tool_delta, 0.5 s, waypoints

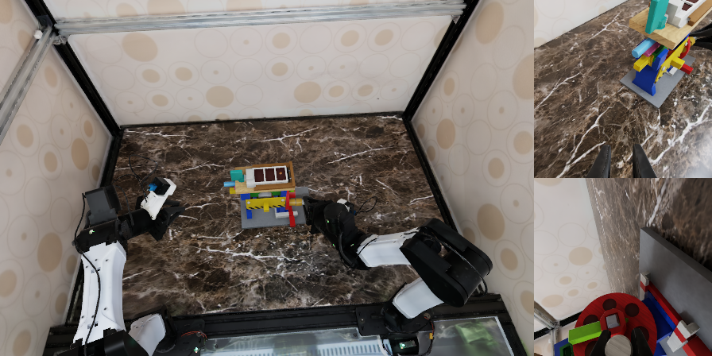R 121 842 455, -41 39 82, -3 90 -44, 15. L -233 726 376, 59 53 61, 72 0 -69, 19. Camera 927, 0 84 54, 100 0 0

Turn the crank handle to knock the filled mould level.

R476489493498489499498 L500500500500501501499
